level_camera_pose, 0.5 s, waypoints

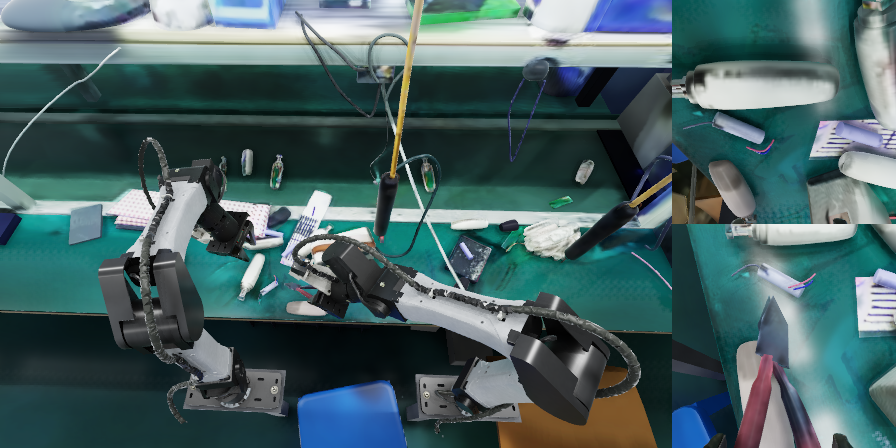R -57 736 273, -61 76 23, 35 0 94, 47. L -217 719 368, 30 95 -4, 27 -4 96, 39. Camera 836, -2 85 52, 100 2 0
R486684318439576523535500594047 L446680342530595496527496596039

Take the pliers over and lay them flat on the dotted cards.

R485683318437575523535500594037 L454677333528595489537500593040
